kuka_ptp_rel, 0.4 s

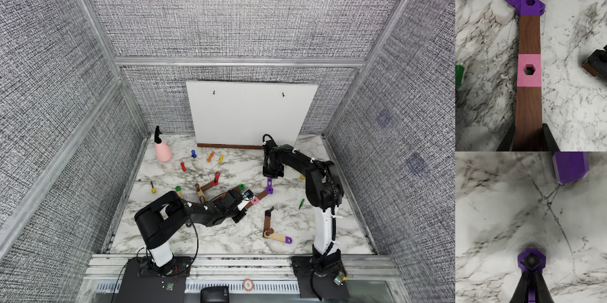R joints 19 123 92 -53 3 29, 410 -171 25, 12 -2 -99, -18 -98 0, 7. L joints -52 100 39 14 1 2, 240 -19 20, 39 -56 -73, -82 -57 -1, 26. Camera -124 59 886, 64 0 -77, 0 -100 0

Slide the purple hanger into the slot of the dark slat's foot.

R: PTP_REL {A1 0.33, A2 -1.13, A3 -1.12, A4 -0.03, A5 0.03, A6 0.33}
R: GRIP(3.0)
L: PTP_REL {A1 0.10, A2 0.15, A3 0.12, A4 0.04, A5 0.06, A6 0.07}
L: GRIP(0.0)
